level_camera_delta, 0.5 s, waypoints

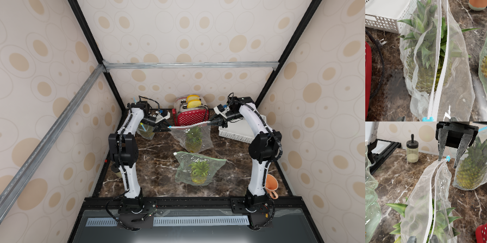R 152 603 494, -93 31 -18, -22 -7 97, 12. L -80 661 503, 87 50 -4, -3 -2 -100, 35. Camera 886, 0 77 64, 100 0 0

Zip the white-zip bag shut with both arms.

R500500500500500500494 L501490499503500501501
